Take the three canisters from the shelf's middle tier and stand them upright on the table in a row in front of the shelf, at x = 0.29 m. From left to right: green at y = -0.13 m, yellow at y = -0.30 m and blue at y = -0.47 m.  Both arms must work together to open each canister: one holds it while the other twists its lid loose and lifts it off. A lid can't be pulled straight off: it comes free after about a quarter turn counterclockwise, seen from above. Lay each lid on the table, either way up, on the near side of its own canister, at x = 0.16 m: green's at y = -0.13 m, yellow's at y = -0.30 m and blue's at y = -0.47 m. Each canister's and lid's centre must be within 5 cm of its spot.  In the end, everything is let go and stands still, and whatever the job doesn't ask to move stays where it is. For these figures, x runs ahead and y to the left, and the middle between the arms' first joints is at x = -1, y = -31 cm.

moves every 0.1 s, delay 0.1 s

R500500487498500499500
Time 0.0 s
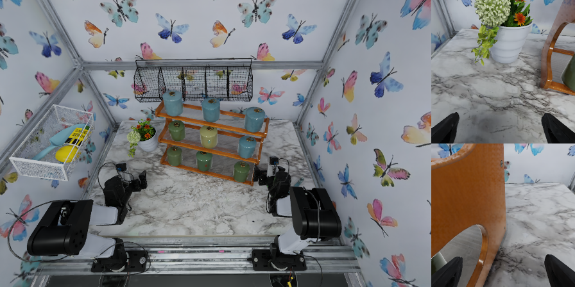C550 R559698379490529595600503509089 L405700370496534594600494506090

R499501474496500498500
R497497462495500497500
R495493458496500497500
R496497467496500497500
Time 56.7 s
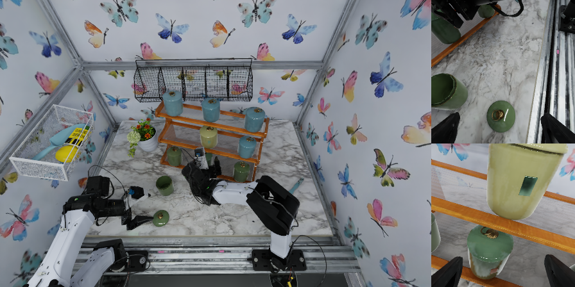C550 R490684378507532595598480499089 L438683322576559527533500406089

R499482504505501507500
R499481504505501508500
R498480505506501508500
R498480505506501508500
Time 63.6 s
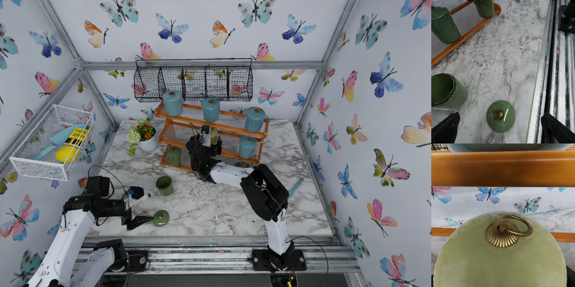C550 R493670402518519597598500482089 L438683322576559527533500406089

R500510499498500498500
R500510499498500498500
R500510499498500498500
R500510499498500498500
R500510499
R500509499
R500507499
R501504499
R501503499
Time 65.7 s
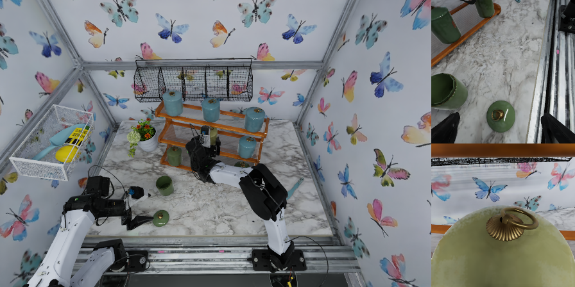C550 R493672402518519596598499482078 L438683322576559527533500406089

R501503498499500499460
R499494499501499502460
R497484500504498505490
R497485500504498505490
R497485500504498505490
R497485500504498505490
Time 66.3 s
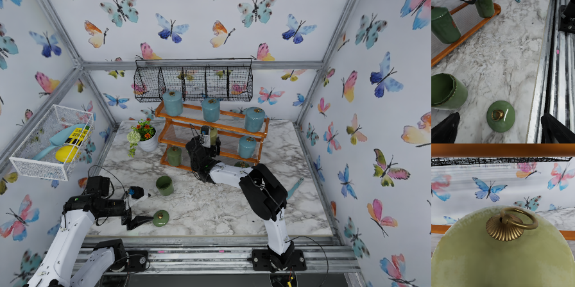C550 R493672402518519596598499482078 L438683322576559527533500406089

R497485500504498505490
R497485500504498505490
R497485500504498504490
R497485500503498504490
R497485500503498504490
R497485500503498504490
R497485500503498504490
R497485500503498504490
R497485500503498504490
R498477494505499501490
R499468487506500497490
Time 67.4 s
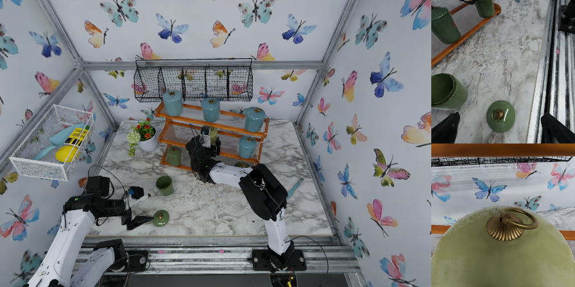C550 R493672402518519597598500482078 L438683322576559527533500406089

R499463475506497498490
R497459463507495499490
R497462465507495502490
R497465464507493504490
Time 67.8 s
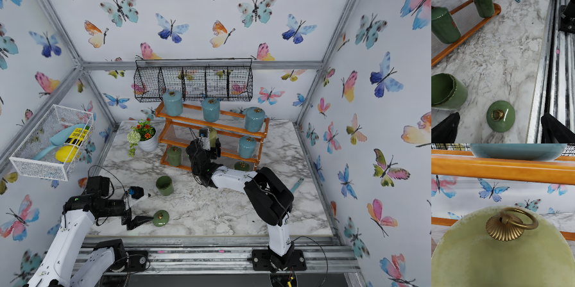C550 R491667393512518598599494489078 L438683322576559527533500406089

R499471463506492505490
R500476462504491504490
R496477464505486505490
R493479468505481505490
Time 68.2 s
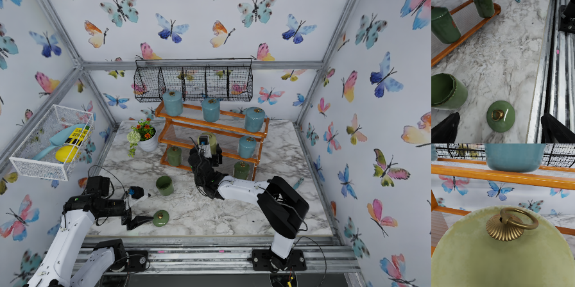C550 R492665383504517598600493497078 L438683322576559527533500406089

R494484472505477504490
R491485475505474504490
R488484477506472505490
R487482478506471506490
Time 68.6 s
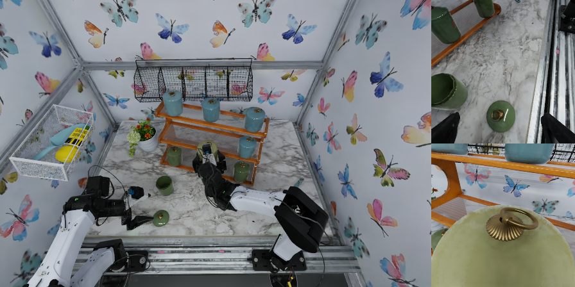C550 R492667373483520597598492519078 L438683322576559527533500406089

R488481480507471506490
R488480479507471506490
R487480478507471506490
R486480476508470506490
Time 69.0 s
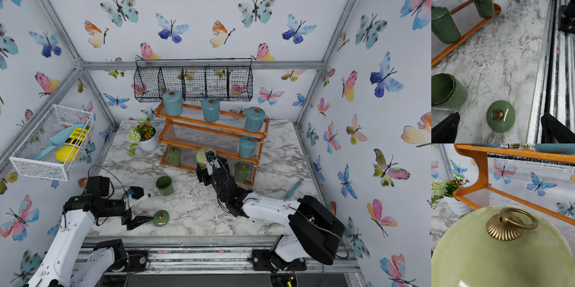C550 R491670366458522588589493545078 L438683322576559527533500406089

R486479476508470506490
R487479475508469506490
R487478474508469507490
R487478472508468507490
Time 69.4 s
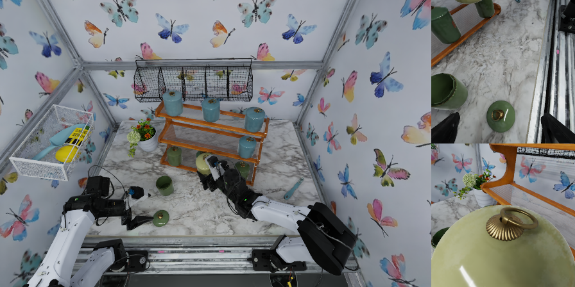C550 R490672360436523574575494566078 L438683322576559527533500406089

R487479471508468506490
R487480470509467506490
R488481469509467505490
R489483468509467505490
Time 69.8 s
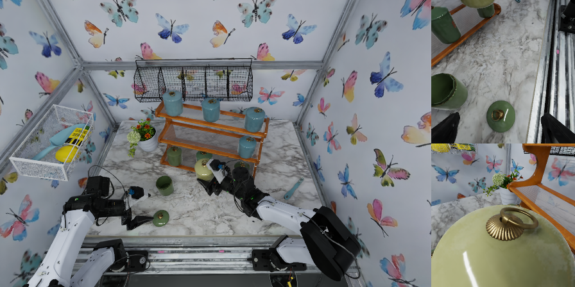C550 R488673354418522553554496584078 L438683322576559527533500406089

R490485467508467505490
R491488466508467504490
R491492467507467503490 L510492505500504500500
R492495468506467502490 L521485509500508500500
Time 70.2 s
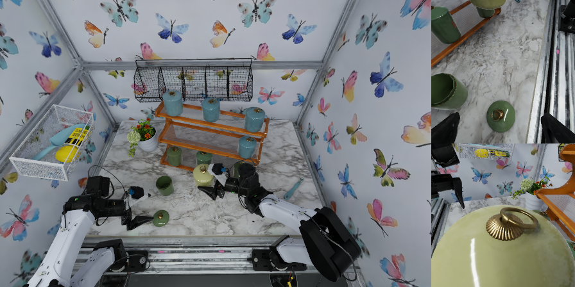C550 R486672346406518529529495596078 L439683322576559526533500405089

R492495471505469502490 L529477515501512500500
R493491474505471502490 L531472523502511500500
R495490478506475503490 L527474524502508501500
R496492481505477502490 L528474523503508501500
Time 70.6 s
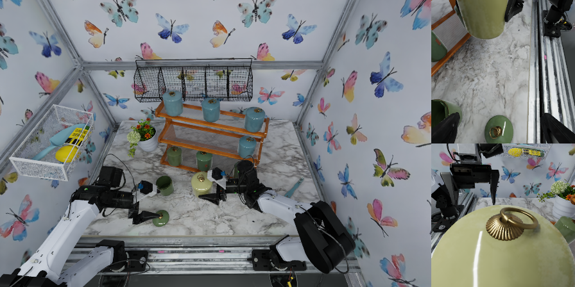C550 R485673338402519504503494600078 L448678324580559513517498402089

R498495482504479502490 L529473522503509501500
R498496483502480502490 L532471523503511500500
R499495486502484502490 L523479519503508500500
R499496487501485502490 L524481516502509501500
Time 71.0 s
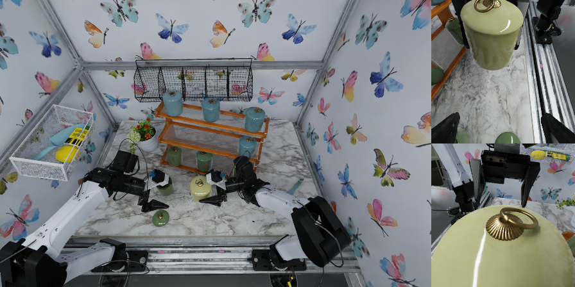C550 R484674334403519487485492599078 L458671330581559502505498400089

R500496488501486502490 L528480513502511501500
R500496488500486502490 L533478513502514501500
R500501491498489500490 L531483510502515501500
R501505493497492499490 L526490504501514501500
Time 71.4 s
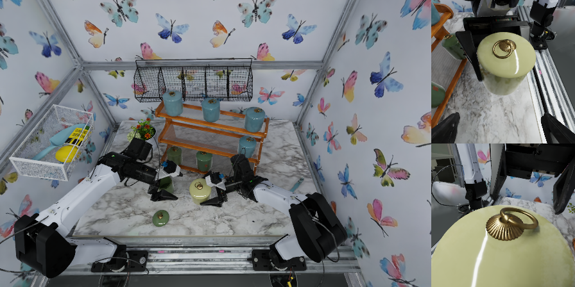C550 R484674331405520477475491596078 L469664335580559492490499400089

R501507495496495498490 L522493500501513501500
R501503495496496500490 L514495498501509501500
R500502498496497500490 L512495497501508500500
R500503499496498499490 L511495498501508500500
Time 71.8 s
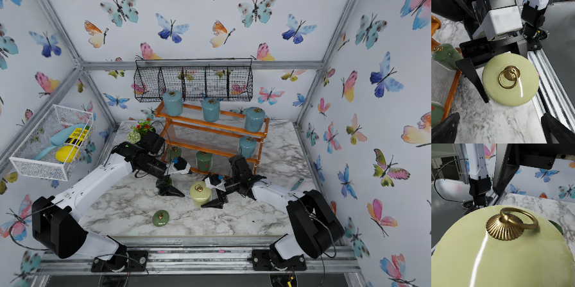C550 R484677330406523475473494596078 L474664336578560484481499402089

R500506500495499498490 L512495499501508500500
R500505501496499498490 L511496499501507500500
R499506502496500498490 L509496498500506500500
R499506502496500498490 L508496498500506499500
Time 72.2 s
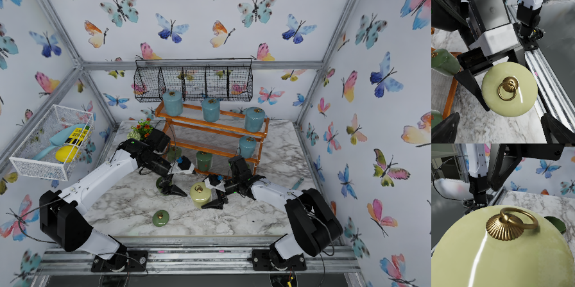C550 R484680330406525475474497596078 L477663336577561479475499403089

R499507502496500498490 L508496499500505499500
R500506501496500498490 L507496498500505499500
R500504500496500499490 L506496498500504499500
R500501499496499500490 L504495498500503499500
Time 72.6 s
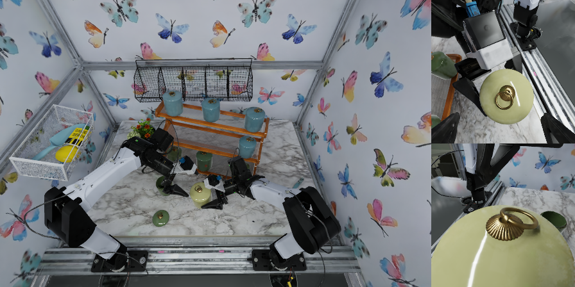C550 R484682331407527477475499597078 L479663335575561476471499404089

R500500499496499500490 L503496499
R500500498496499500490 L503496499
R500500498496499500490 L503496499
R500500498496498500490 L503496500
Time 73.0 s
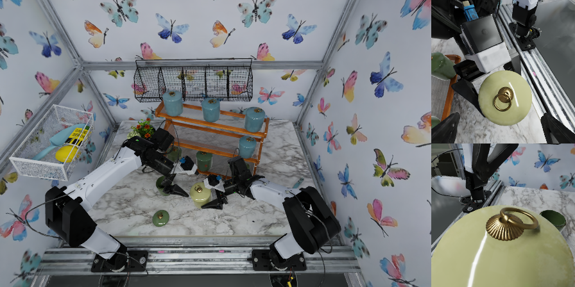C550 R484682331407527477476499597078 L479663335575561476470499404089

R500500498496498501490 L503496500
R500499498496498501490 L503496500
R500499498497498501490 L503496500
R500498498497498501490 L503496500
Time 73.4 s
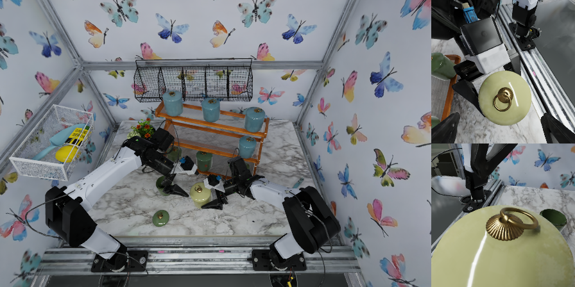C550 R485683331407528477476500597078 L479663335575562476470499405089

R499498498497498501490 L503496499
R500498498497498501490 L502498498
R500498498497498501490 L501499498
R500498498497498501490
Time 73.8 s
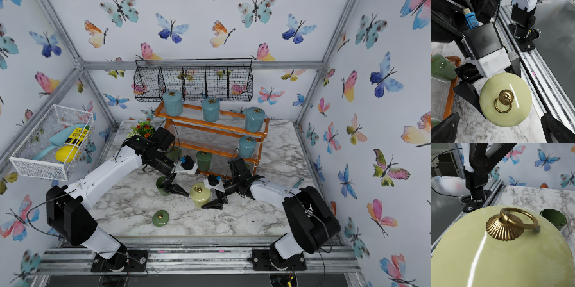C550 R485683331407528477476500597078 L480663335575561475469499405089

R499498498497498501490
R499498499497498501490 L504505497500502500500
R499498499497498501490 L508510494500505500500
R499497499498498502490 L511514493500506501500
R499496499498498502490 L512515494501506501500
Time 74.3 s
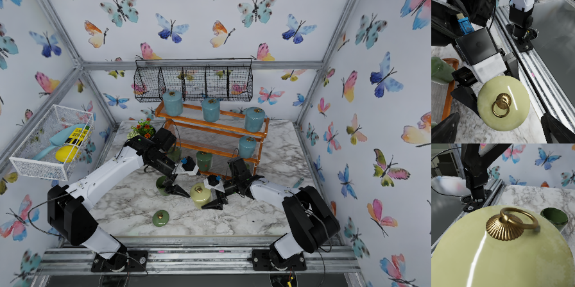C550 R485683331407528476476501597078 L482664334574561472465499406089

R499496499499498502490 L508512496501504501500
R499496499 L507510497501503500500
R499496499 L506510498501503501500
R499496499 L506510498501503501500
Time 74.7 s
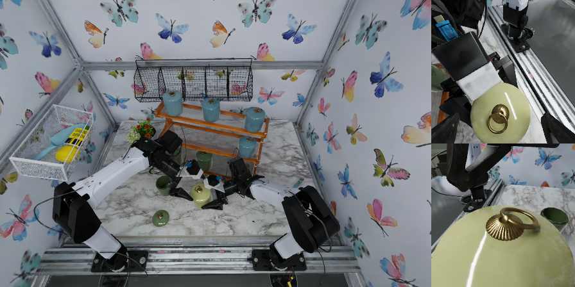C550 R485683331407528476476501597078 L484665332573561469461499408089

R499496499 L505510498
R499496499 L505507499501502501500
R499495499 L506507499501503501500
R499495499 L505507499
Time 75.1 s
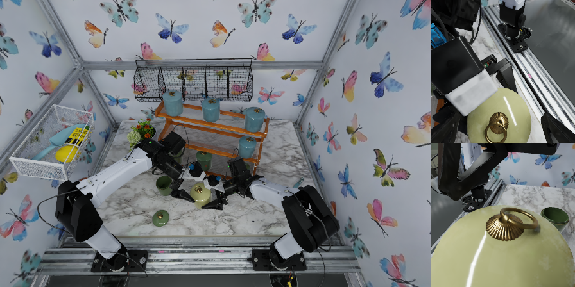C550 R485683331407528476475501597078 L486667331572561467458499409089

R499495499 L503505501
R500497499 L501501502
R500497500 L500500503
R500497500 L500500502
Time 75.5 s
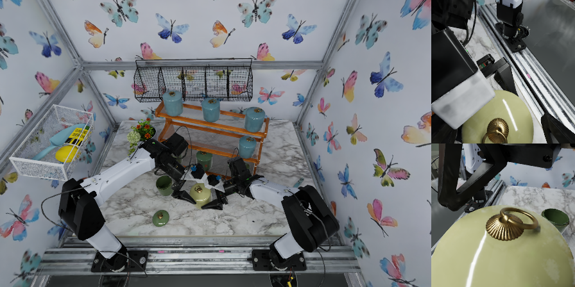C550 R484683331407527475475501597078 L487668330570562465457498410089

R500497500 L500500502
R500497500 L500500502
R500498500 L500500502
L500500502
L500500502
L500500502
L500500502
L500500502
L500501502
hold
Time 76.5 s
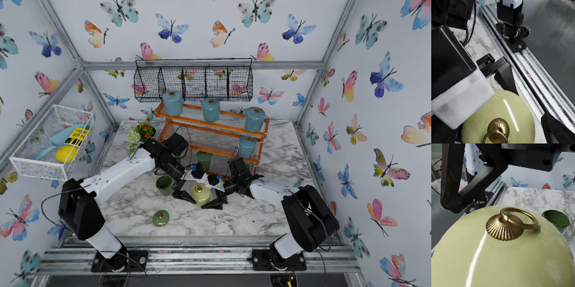C550 R484682331407526475474502597078 L487668330571562465457499410089

hold
hold
hold
L500500500500500500460
L500500500500500500460
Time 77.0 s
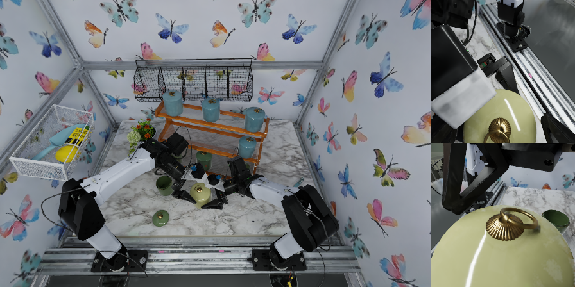C550 R484682331407526475474502597078 L487668331571562466457499410084

L500500500500500500460
L500500500500500500460
L500500500500500500460
hold
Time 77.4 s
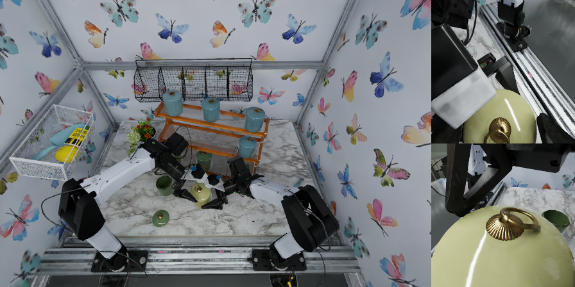C550 R484682331407526475474502597078 L487668331571562466457499410079

L500500500500492500490
L500500501500484500490
L500500501500477500490
L500499503499473500490
L501499504498471500490
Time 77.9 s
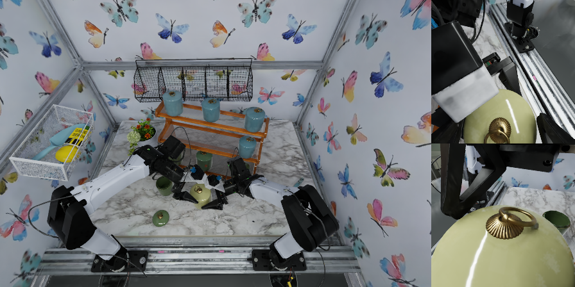C550 R484682330407526474473500596078 L487668330575562478471501404079

L501500506498470500490
L501500506498469500490
R500500502498502499490 L500500506498469500490
R501501502498502499490 L500501506499469500490
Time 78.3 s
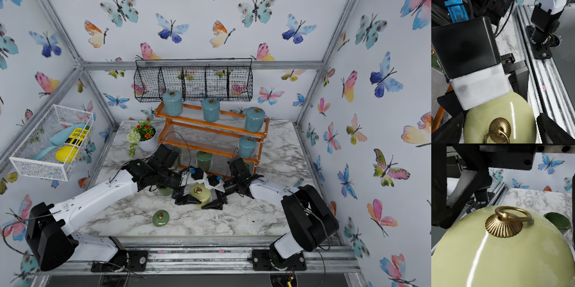C550 R484682330407525473472499596078 L487668330578562497496500400079

R501501502498502498490 L500501506499470500490
R501502502498502498490 L500502506499470500490
R501502502498503498490 L499503506499470500490
R501503502498503497490 L499503507500469499490
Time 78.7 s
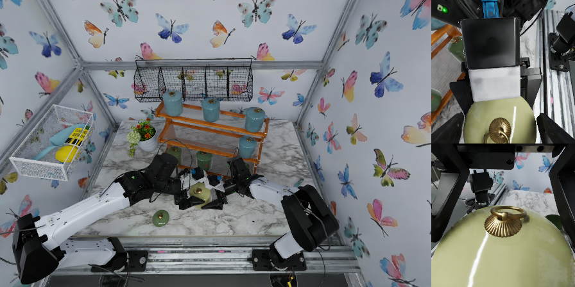C550 R484681330407524473471499596078 L487667331576563518523500403079

R501504503497503497490 L498504507500469499490
R501505503497504496490 L498503507500469499490
R501505503497504496490 L498503507500469499490
R501505503497504496490 L497502507500469499490
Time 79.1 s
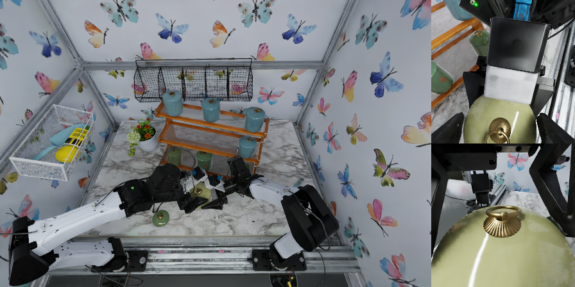C550 R484681330407523472471498596078 L487667331567563538549501413079

R501506503497504496490 L497501507500469499490
R501506503497504495490 L497500507500469499490
R501506503497504495490 L497498506500469499490
R501507503497504495490 L496497506501469499490
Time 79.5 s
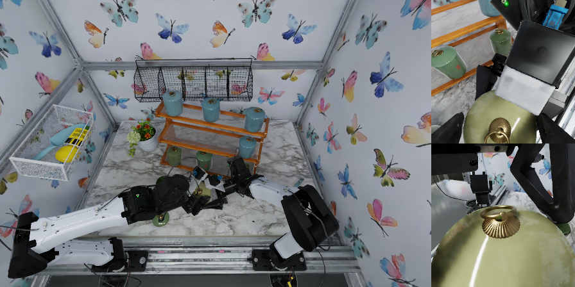C550 R484681330407523472471500596078 L487667332552563558573502432079

R501506503499504496490 L496495505501469498490
R501504503501503498490 L493489503500480497490
R500503501503501499490 L485485505501489498490
R500502501504501499490 L475481505502497498490
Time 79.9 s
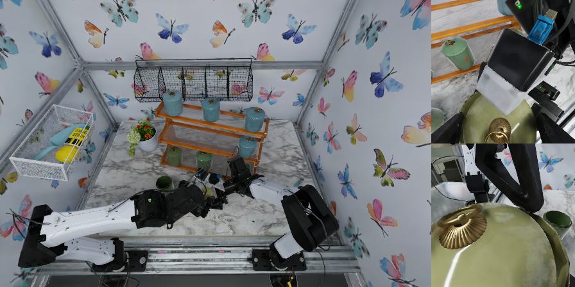C550 R484681331407525474474505596078 L489666330542565564583501444079

R500503500504500499490 L470476504502501498490
R500503500504500499490 L476480504502501498490
R500503500504500499490 L485490502
R500503500504500499490 L494499502
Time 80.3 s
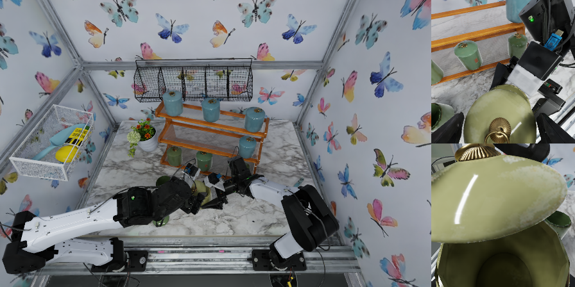C550 R484681331407525474474505596078 L482660330544563564583499444079

R500503500504500499490 L496501503
R500503500504500499490 L497500504
R500502499503500500490 L497499504
L497499505
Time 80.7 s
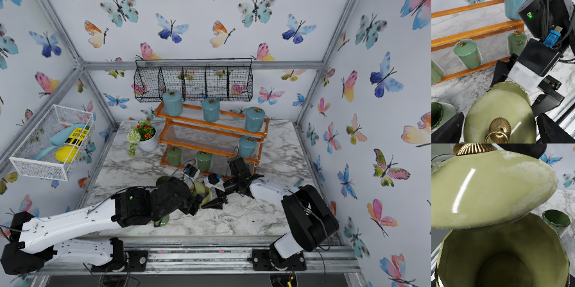C550 R484682331407526474475504597078 L482660330544564563582500443079

L497498505
L497498505
L497498505
L497498505502498499490
L498498505502498499490
L498498505
